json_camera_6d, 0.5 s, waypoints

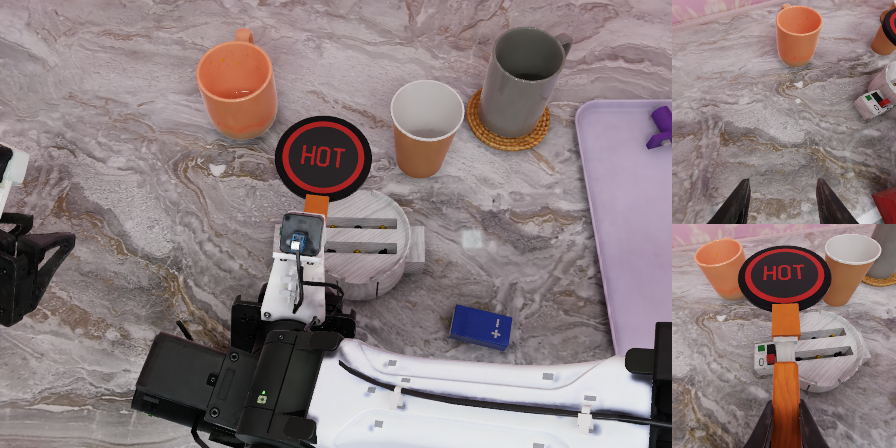R -30 57 638, 9 -48 87, 99 12 -3, 17. L -274 11 625, 34 -32 88, 90 37 -21, 46. Camera 723, -2 -45 -89
{"right": {"position": [-0.030, 0.057, 0.638], "rotation": [0.094, -0.870, -0.485, 0.992, 0.124, -0.030], "gripper": 0.017}, "left": {"position": [-0.274, 0.011, 0.625], "rotation": [0.262, -0.869, -0.419, 0.903, 0.374, -0.210], "gripper": 0.046}}

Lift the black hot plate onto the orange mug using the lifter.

{"right": {"position": [-0.071, 0.017, 0.659], "rotation": [0.075, -0.896, -0.437, 0.986, 0.131, -0.099], "gripper": 0.000}, "left": {"position": [-0.274, 0.011, 0.626], "rotation": [0.262, -0.870, -0.418, 0.903, 0.374, -0.210], "gripper": 0.046}}
